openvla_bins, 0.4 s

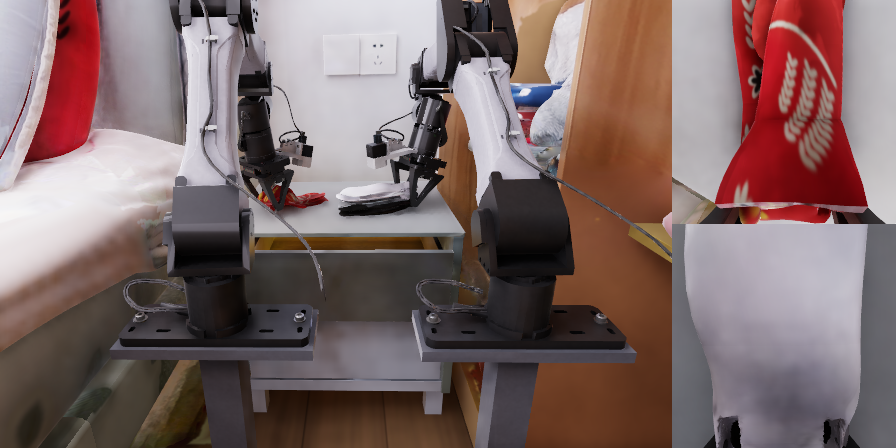R 145 -56 901, -25 94 24, -35 -32 88, 55. L -130 -46 880, 13 89 43, 65 25 -72, 55. Camera 285, -2 -94 -35

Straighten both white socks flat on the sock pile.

128 128 128 128 128 128 120 128 128 127 127 128 128 39
